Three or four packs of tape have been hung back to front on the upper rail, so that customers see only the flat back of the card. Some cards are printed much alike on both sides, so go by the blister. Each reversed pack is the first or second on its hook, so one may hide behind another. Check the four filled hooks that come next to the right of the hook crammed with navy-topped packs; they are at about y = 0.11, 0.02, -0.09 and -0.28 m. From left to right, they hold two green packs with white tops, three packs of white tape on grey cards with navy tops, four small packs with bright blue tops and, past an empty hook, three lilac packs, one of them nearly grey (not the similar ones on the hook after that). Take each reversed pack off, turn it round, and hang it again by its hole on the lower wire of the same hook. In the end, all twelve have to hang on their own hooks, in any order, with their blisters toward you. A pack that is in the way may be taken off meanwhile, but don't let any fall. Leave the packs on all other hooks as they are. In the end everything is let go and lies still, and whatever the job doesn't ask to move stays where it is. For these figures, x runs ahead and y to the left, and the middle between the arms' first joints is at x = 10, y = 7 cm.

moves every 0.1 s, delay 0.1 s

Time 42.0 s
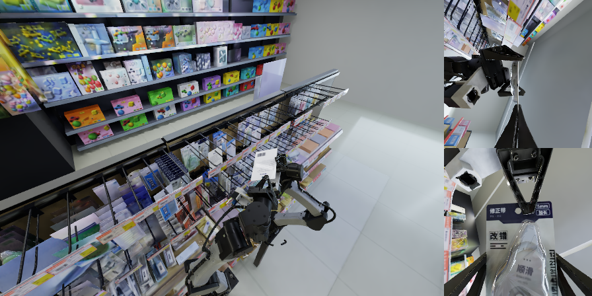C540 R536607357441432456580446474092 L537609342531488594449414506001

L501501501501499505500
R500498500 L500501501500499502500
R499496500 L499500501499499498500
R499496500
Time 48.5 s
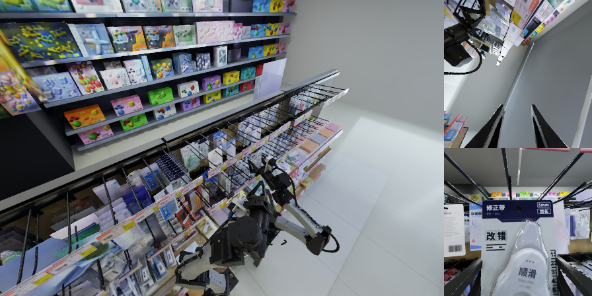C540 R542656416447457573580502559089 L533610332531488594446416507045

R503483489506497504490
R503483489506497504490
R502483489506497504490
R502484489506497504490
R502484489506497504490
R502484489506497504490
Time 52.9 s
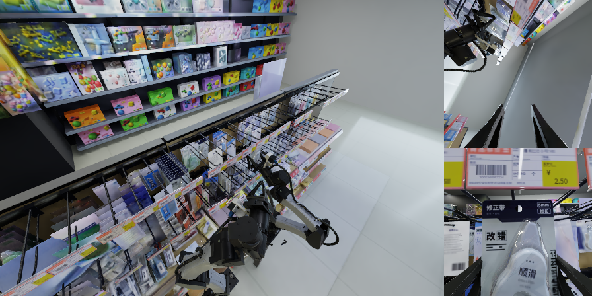C540 R539646416448448568578503563089 L533610332531488594446416507045

R500495499
R500496499
R500496499
R500497499
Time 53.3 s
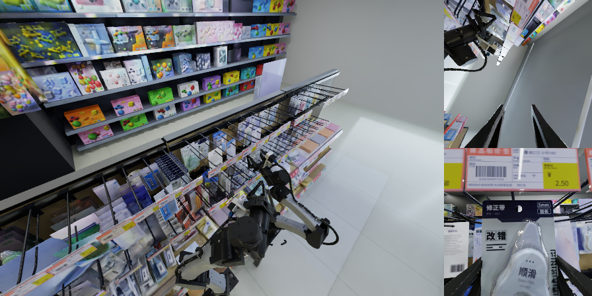C540 R539646416448447567578503562089 L533610332531488594446416507045

R500497499
R500497499
R500497499
R500497499
R500497499
R500498499
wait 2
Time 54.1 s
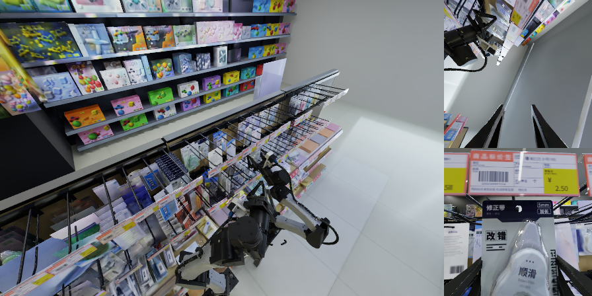C540 R539645416449446567578502562089 L533610332531488594446416507045

hold
R498500500
R496499501
R496499502
R497499503
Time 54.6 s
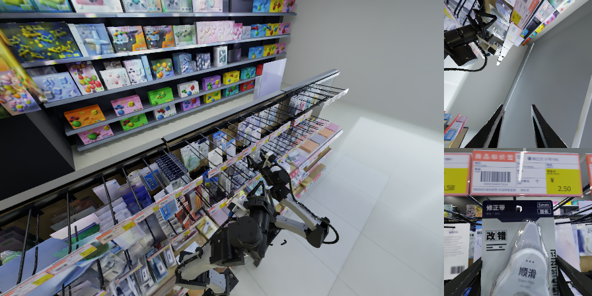C540 R538645416448446567578502562089 L533610332531488594446416507045

R498499503
R498498503
R497498504
R495499505
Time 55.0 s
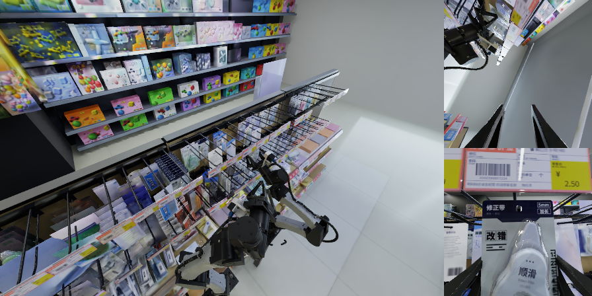C540 R537644417448447567578502562089 L533610332531488594446416507045

R495501505
R497501504
hold
hold
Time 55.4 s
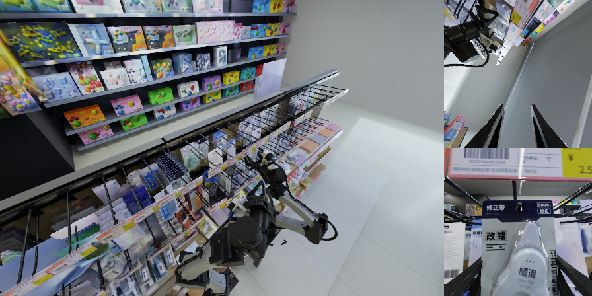C540 R536645419448447567578502562089 L533610332531488594446416507045

hold
hold
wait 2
R497502503
R493503507
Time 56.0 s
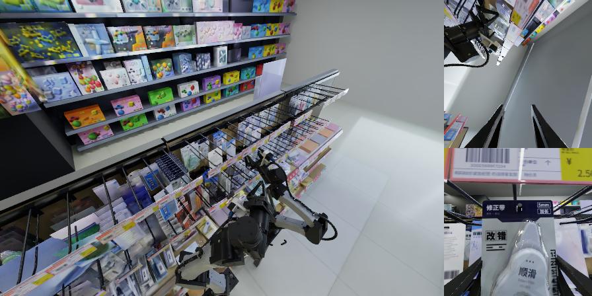C540 R536644419449446567578502562089 L533610332531488594446416507045

R490504511
R487506514
R484504517
R482501519
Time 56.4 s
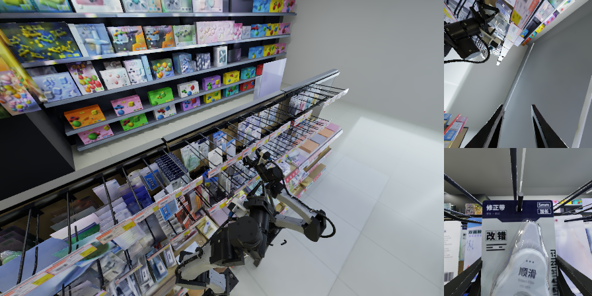C540 R532646423448448567578502562089 L533610332531488594446416507045

R486499515
R492496509
R497498503501500501514
R499499500500500501506
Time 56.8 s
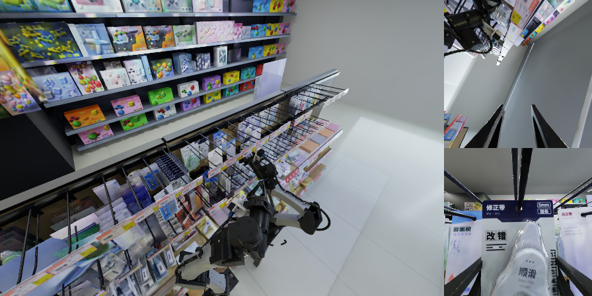C540 R527647428448448567578502562090 L533610332531488594446416507045

R499499500500500501505
hold
R499501501
R498502502
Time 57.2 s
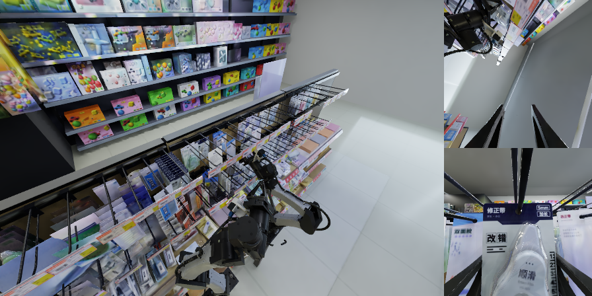C540 R528646428449446567579502562092 L533610332531488594446416507045

R502506497
R505511492
R511514485
R514518481
R522519470498500498500
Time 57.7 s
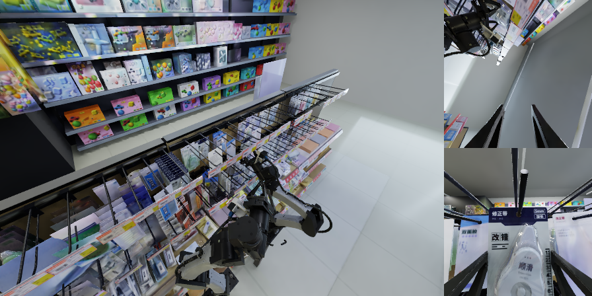C540 R532646423450444566578503562092 L533610332531488594446416507045

R528521462496500497500
R511524466493497492500
R492526476489493487500
R469534486484490481500
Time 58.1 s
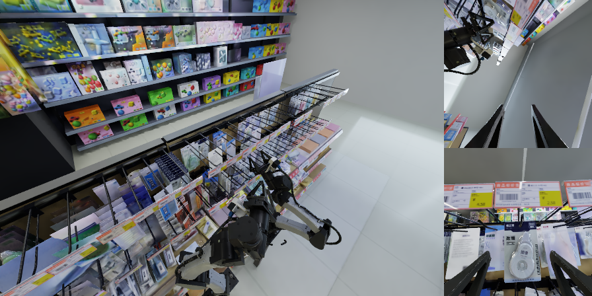C540 R541644406449439560574503567092 L533610332531488594446416507045

R458541488481488475500
R461537480482487476500
R466533477484488476500
R467534477485489476500
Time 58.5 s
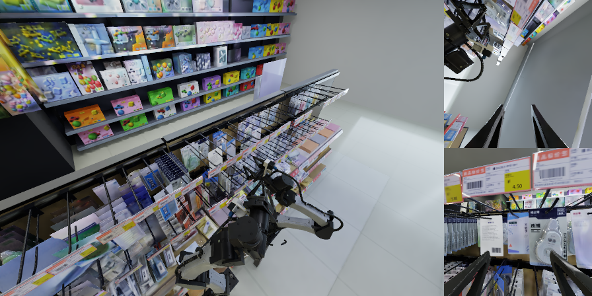C540 R529650397427459555560502580092 L533610332531488594446416507045

R465536478485489474500
R466538481487491475500
R469536482488492477500
R469530496491496483500
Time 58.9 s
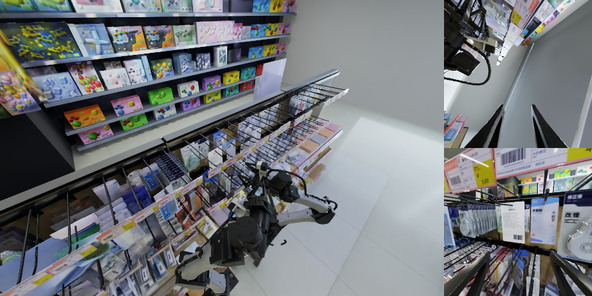C540 R520655388414480546547500588092 L533610332531488594446416507045

R468522510494499489500
R465516519496501494500
R462511518497499497500
R468502510498496501500
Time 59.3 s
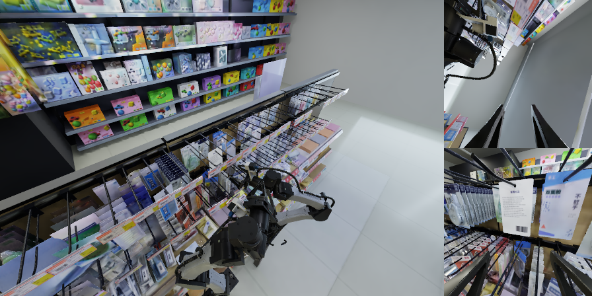C540 R509662394414493550550498587092 L533610332531488594446416507045

R476495506498495503500
R488490501499496505500
R496488498499497505500
R500489497499497505500
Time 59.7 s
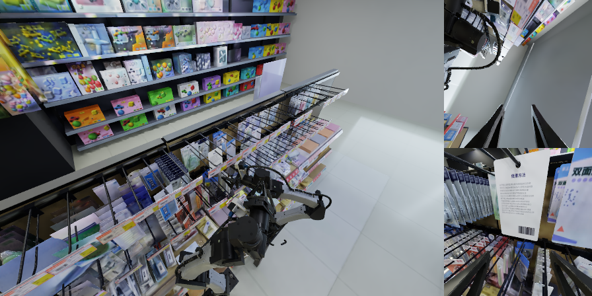C540 R502663396413495548548498588092 L533610332531488594446416507045

R500492497499498504500
R500495498499498503500
R500496498499498503500
R500497498499498502500
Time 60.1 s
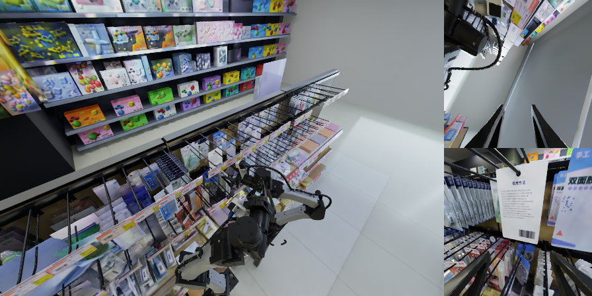C540 R502662396412494548548499588092 L533610332531488594446416507045

R500497498
R500498499
R500498499
R500498499
R500498499
R500498499
R500498499
R500498499
R500498499
R500498499
R495497505
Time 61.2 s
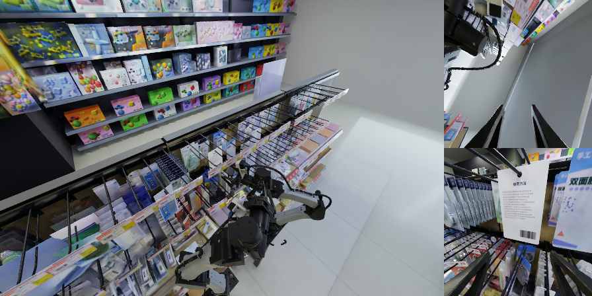C540 R502662395412493547547500588092 L533610332531488594446416507045

R490496511500501501500
R486496515
R484495515501501501500
R478499514
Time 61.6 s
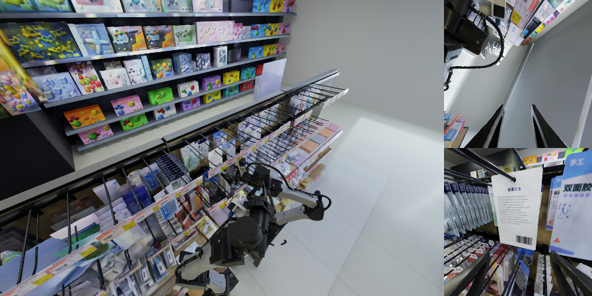C540 R499660400413492549549500587092 L533610332531488594446416507045

R474500513
R471497508
R470494505
R473495505
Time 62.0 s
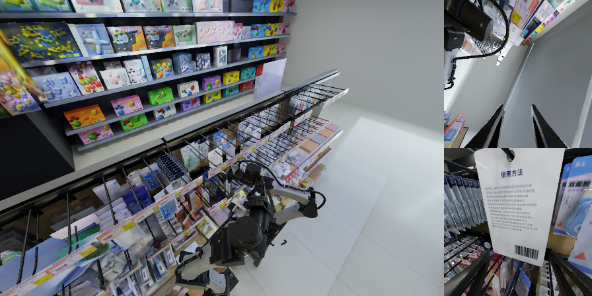C540 R490662404413494549549499587092 L533610332531488594446416507045

R478496507
R490496504501508502500
R499496502502516501500
R504496502502523501500
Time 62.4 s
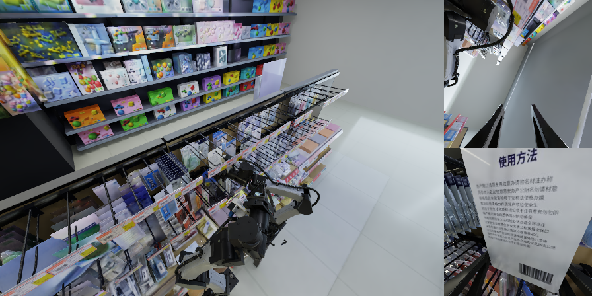C540 R484662404414493551551500586092 L533610332531488594446416507045

R507497507502528500500
R507499512502524499500
R508501512501517499500
R508500510501511499500
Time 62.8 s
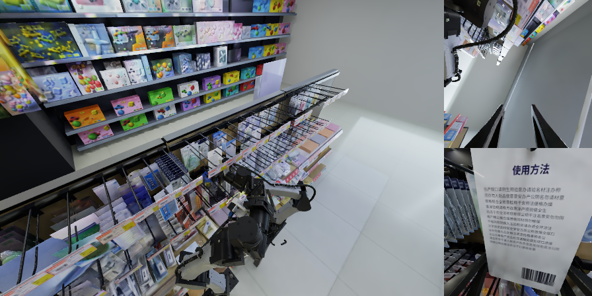C540 R485661405426492567567500574092 L533610332531488594446416507045

R505499505501506499500
R502500502501504498500
R501500501501503498500
R500501501501502498500
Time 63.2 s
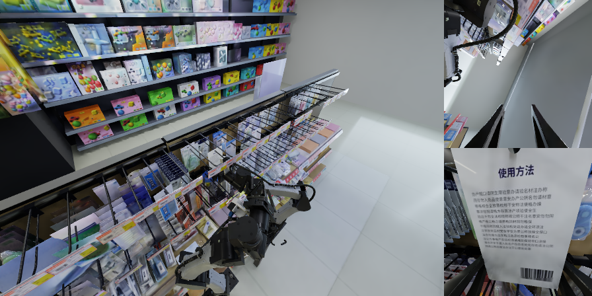C540 R486660406428491569569500572092 L533610332531488594446416507045

R499503500501502498500
R499503500501502498500
R499503500501502498500
R499504500501501497500
R499504499501501497500
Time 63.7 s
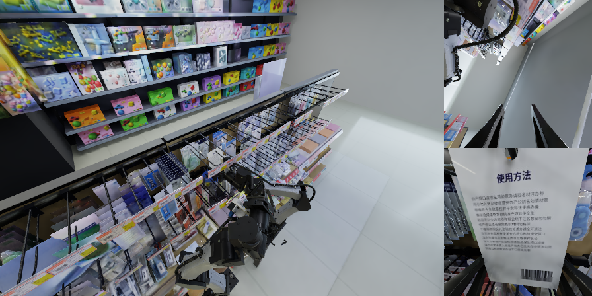C540 R486660406429491569570501572092 L533610332531488594446416507045

R499504499501501497500
R499504499501501497500
R499504499501501497460
R499504499501501497460
R499504499501501497460
R498504499501501498460
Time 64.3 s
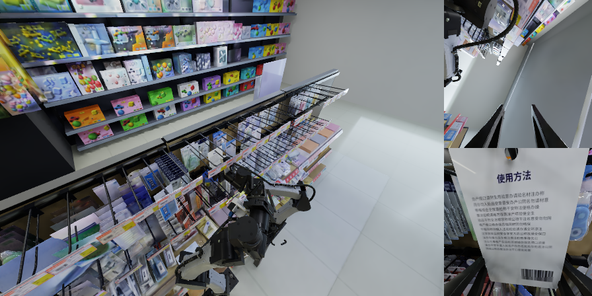C540 R486660406429491570570500571090 L533610332531488594446416507045

R498504500501501498460
R498504500
R498504500
R498504500
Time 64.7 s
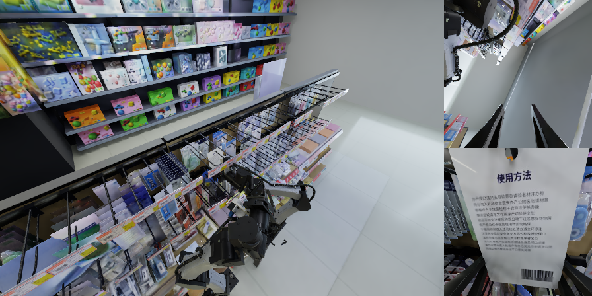C540 R486660406429491570571499571090 L533610332531488594446416507045

R497504500
R497504500
R497504500
R497504500
R497504499
R498504499
R498504499
R498503499
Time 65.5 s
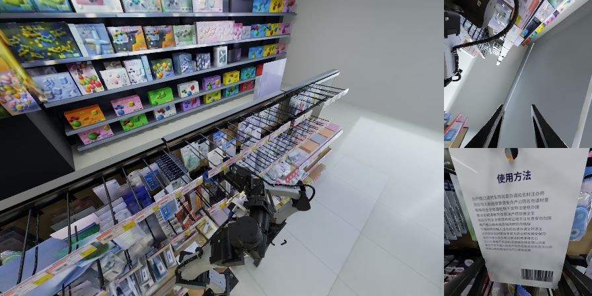C540 R486660406430491571571499570090 L533610333530488595446416507045

R498503499
R498504499
R506503489 L497500504501499502500
R515503480 L493500509502499505500
R522503471 L493499510502500506500
R527503468 L495498507502502506500
R528504469501499497490 L501499502502504504500
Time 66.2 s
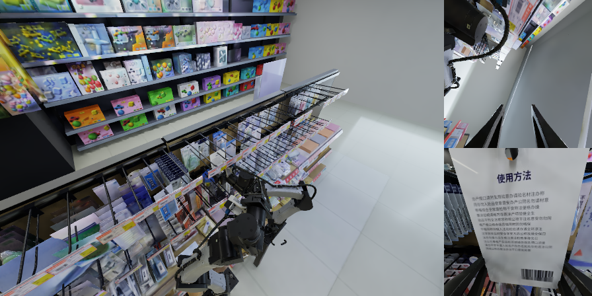C540 R492659399430490571571501570090 L528609336527488596449414503045

R527506471501500496490 L507502500501504503500
R524504475501500497490 L508502499501504502500
R520501479501500497490 L506501500
R518500482502500497490 L504501500
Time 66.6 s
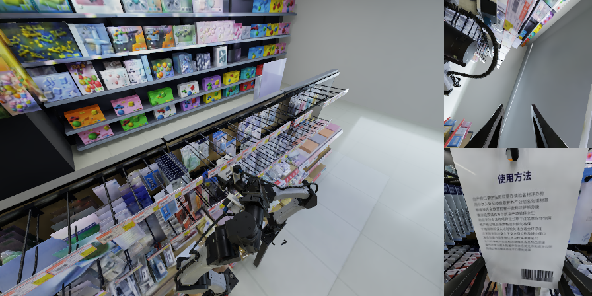C540 R499658390430490570571501571090 L529610336529488595452412503045

R517500484502501496490 L504500500
R516501485502501496490 L503500499
R516503486502501496490 L503500499
R514505489502501496490 L503500500
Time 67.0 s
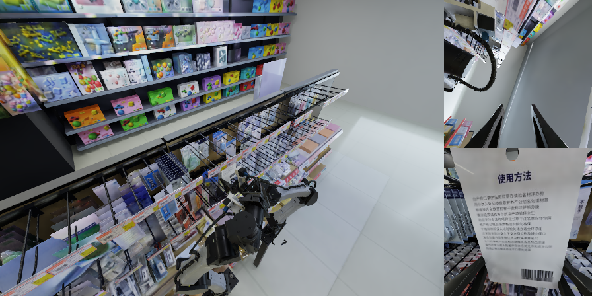C540 R503657382428490568569499573090 L529610336530487595452412503045

R515505494501502497490 L503500499
R513509499500503498490 L503500499
R510514500 L503500500
R507521501 L503500500
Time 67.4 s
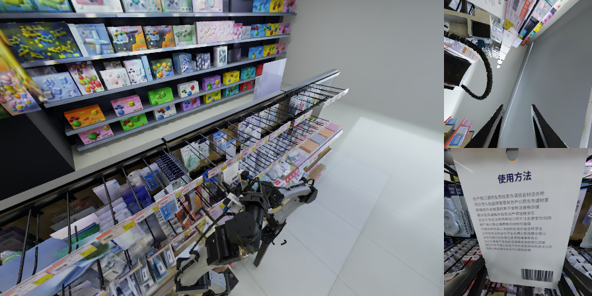C540 R506659381429491569570498571090 L529610336530487595452412503045

R506524500 L503500500
R509523496 L503500499
R512520493 L503500499
R514504494507502503490 L503500500
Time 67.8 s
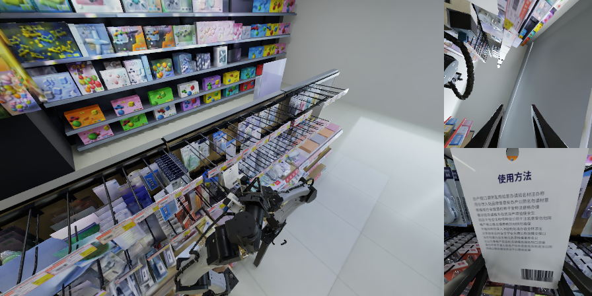C540 R507666379428492569569495572090 L529610336530487595452412503045

R515490499515504503490 L503500500
R516477501523506502490 L502500500
R518467501528506503490 L502500500
R518462499531505502490 L502500500
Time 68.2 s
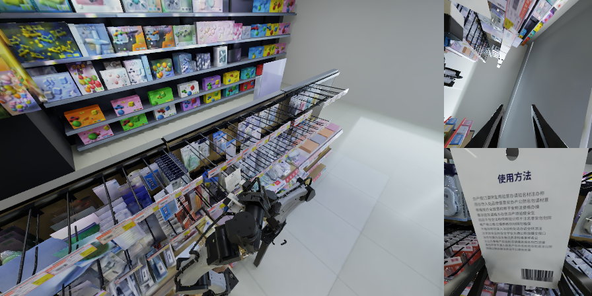C540 R511663378432478570573481565090 L530610336530487594452412503045

R518461497534505502490 L502500499
R518459495536504501490 L502500499
R517461493538504501490
R516461492539505500490
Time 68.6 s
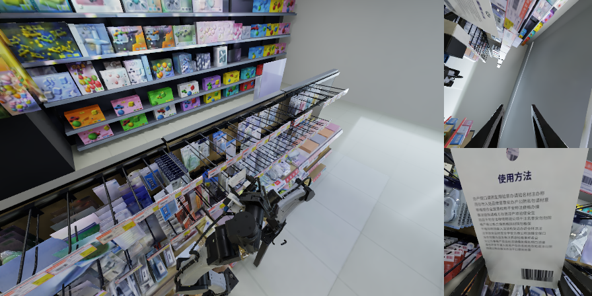C540 R514654377435460565576466556090 L530610336530487594452412503045

R516461491539505499490
R516460489539504499490
R514460486540504498490
R513459484540504497490
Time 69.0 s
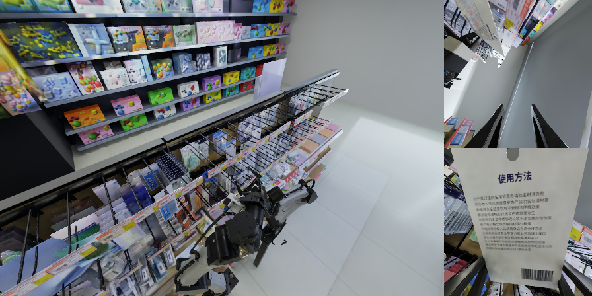C540 R521643378440440553580451536090 L530610336530488594453412504045

R511458481540503496490
R512456480540502496490
R512456479540502495490
R512455477539502494490
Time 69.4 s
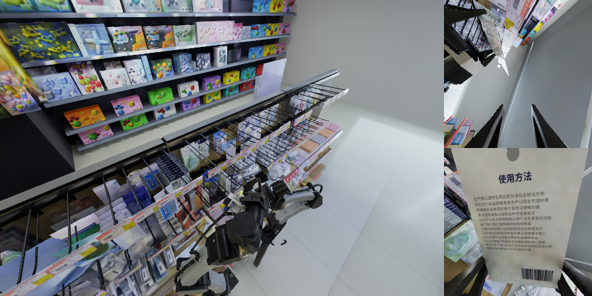C540 R527628377444425534582443510090 L530610336530487594453412504045

R511454475539501492490
R513451475537500492490
R511451475536500490490
R504464476528498489490
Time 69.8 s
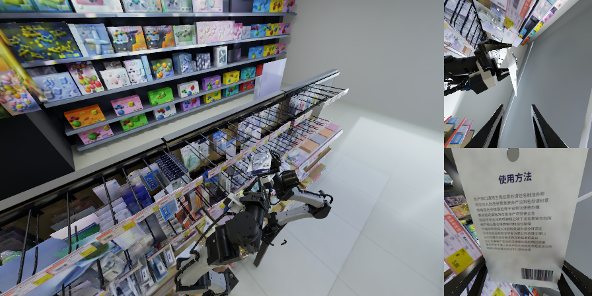C540 R540604373449414507582449476090 L530610336531487594452412504045

R494479480520495488490
R483500487510492487490
R480509494504493488490
R483511498500494490490
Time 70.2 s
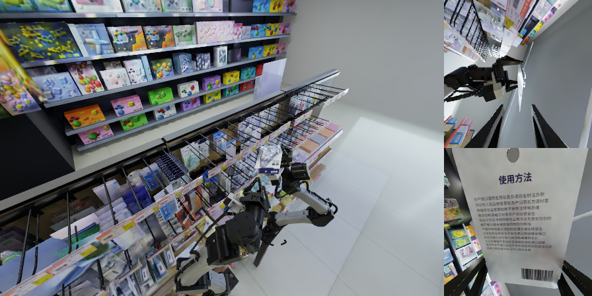C540 R540600368444418493580448471090 L530610336530487594452412504045

R488509500498496493490
R492506501498497495490
R494505502498498496490
R494505502498498496490
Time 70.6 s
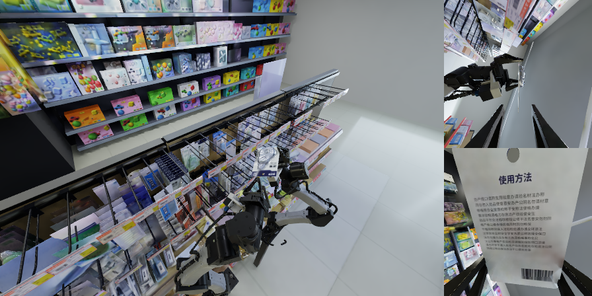C540 R539600368442419492579446472090 L530610336530487594452412504045

R494505502498498496490
R494505503497499496490
R494505503497499496490
R494505503497499496490
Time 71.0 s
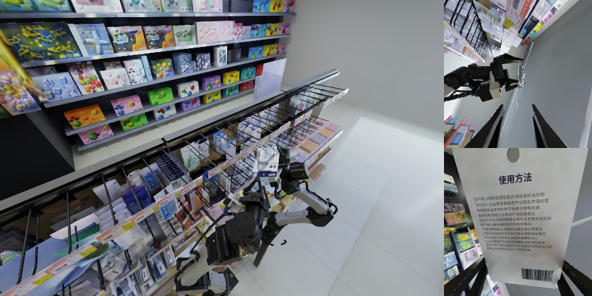C540 R539601367442419492579446472090 L530610336530487594452412504045

R495504504497499497490
R496504504498499497490
R496504503498499497490
R496504503498499497490
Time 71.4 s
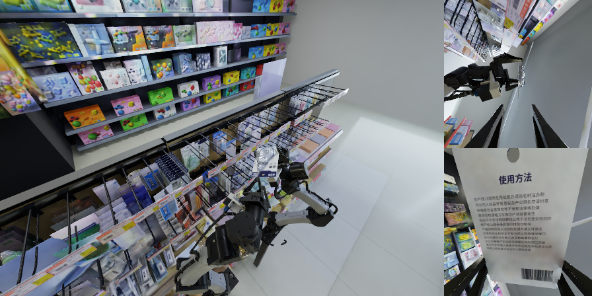C540 R539601368441419492579445472090 L530610336530487594452412504045

R496503502498499497490
R496503502498499497490
R496503502498499497490
R496504502498499497490
R496504502498499497490
R496503502498499498490
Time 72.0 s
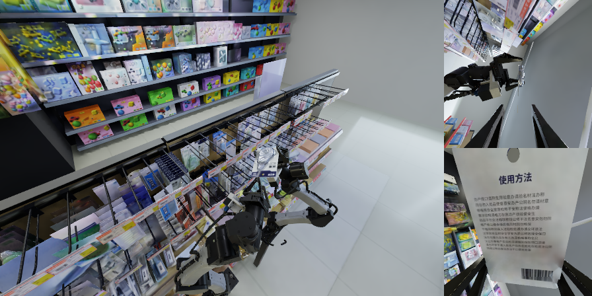C540 R538601368441420492579445472090 L530610336530487594452412504045

R497503502498499498490
R497503502498499498490
R497503502498499498490
R497503502498499498490
R498502501499499499505 L503498509501500502495
R499501501500500500500 L507496518503500503495
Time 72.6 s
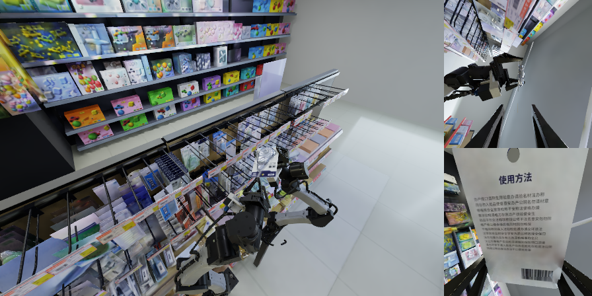C540 R538601368441420492579445472090 L529610337529487595452412502042

L509495521503501503495
L515497517502504502500
R498502501 L515498508501506501500
R498502501 L509498502501506500500
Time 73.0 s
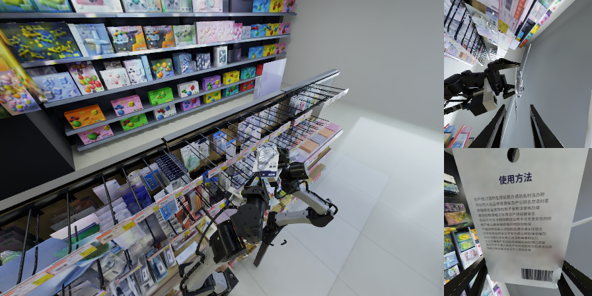C540 R539601367442419492579446472090 L532609343527486595455411500040

R497502501 L505498500500504500500
R497502501 L500498499
R497502501 L498498499
R498502502
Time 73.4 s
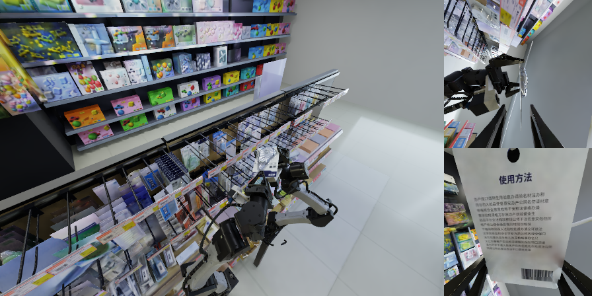C540 R539601367442419492579446472090 L534609343530486594456410501040

R498502502
R498502501 L499498500
R498502501 L499498500
R497502501 L499498500
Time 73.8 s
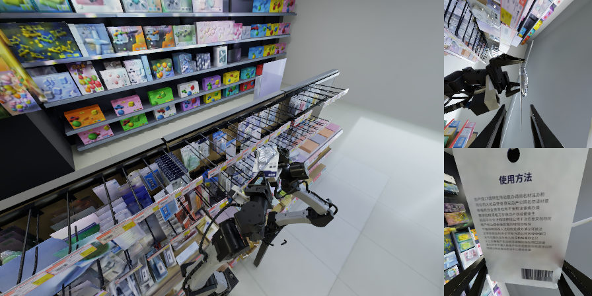C540 R539601367442419491579446472090 L534609343531486594455411502040

R498502502
R498502502
R498502502
R499501501 L500500500500500500495
R499501500500500500500 L500500500500500500495
L500500500500500500490
